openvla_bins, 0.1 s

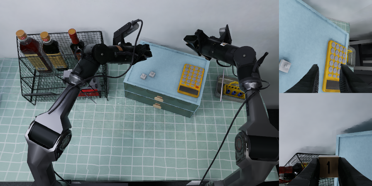R 183 -193 774, -61 -41 68, 50 47 73, 19. L 24 -137 759, 69 -10 72, 69 -23 -69, 19. Camera 937, 1 -43 -90

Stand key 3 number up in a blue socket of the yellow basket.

134 130 133 126 133 125 19 127 130 131 131 123 132 51
